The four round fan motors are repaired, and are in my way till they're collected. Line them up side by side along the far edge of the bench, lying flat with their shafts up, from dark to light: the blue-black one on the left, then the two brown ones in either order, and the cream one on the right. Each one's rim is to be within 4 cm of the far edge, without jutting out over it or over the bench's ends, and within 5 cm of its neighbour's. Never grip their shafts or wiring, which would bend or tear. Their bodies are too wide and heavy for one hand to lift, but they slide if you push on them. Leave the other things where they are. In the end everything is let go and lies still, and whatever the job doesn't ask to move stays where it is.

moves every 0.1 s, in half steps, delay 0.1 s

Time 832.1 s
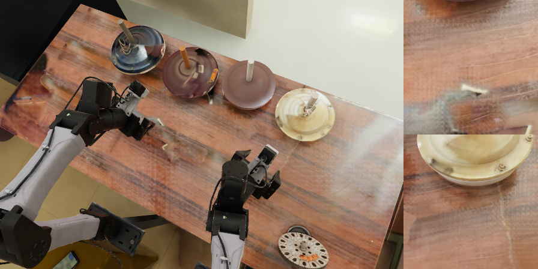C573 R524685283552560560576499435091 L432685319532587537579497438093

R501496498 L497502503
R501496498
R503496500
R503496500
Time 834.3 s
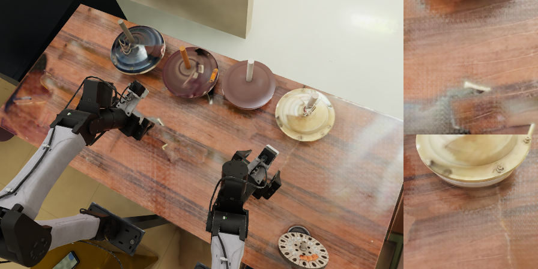C573 R524685283553560560576499435091 L432685319531588537579497439093

hold
hold
hold
hold
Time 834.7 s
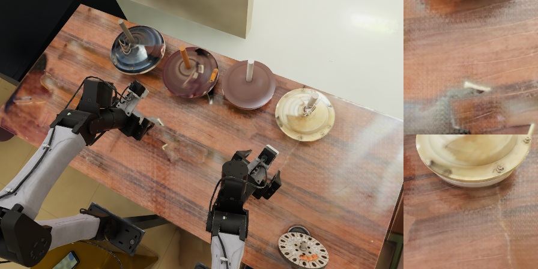C573 R524685283553560560576499435091 L432685319531588537579497439093

done
